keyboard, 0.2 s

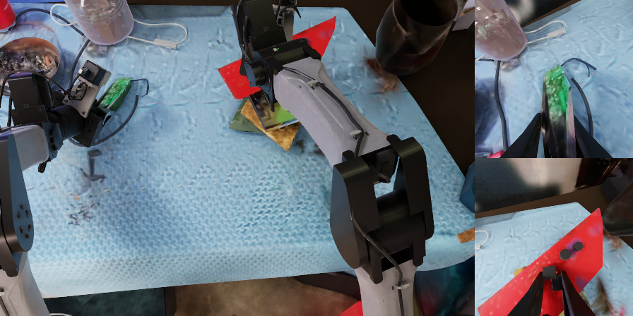R 90 721 554, 20 72 67, 97 -5 -24, 26. L -248 829 506, 36 65 67, 84 10 -54, 40. Camera 847, 2 90 44, 100 -2 0

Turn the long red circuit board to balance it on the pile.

R> a1 f7 x26 L> x40
